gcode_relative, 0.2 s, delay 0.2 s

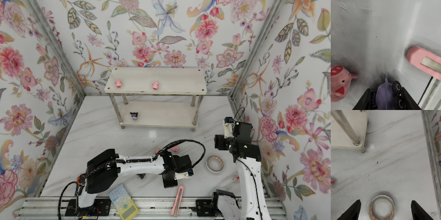R 264 -341 184, 63 -1 -78, -1 -100 1, 71. L 116 -81 24, -1 -7 -100, -99 -16 2, 44. Camera -125 -57 876, 64 0 -77, 0 -100 0

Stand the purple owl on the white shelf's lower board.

T1 G91 G1 X0.0 Y0.0 Z0.0 A0.0 B0.0 C0.0 S71.6
T2 G91 G1 X0.0 Y0.0 Z0.0 A0.0 B0.0 C0.0 S29.6
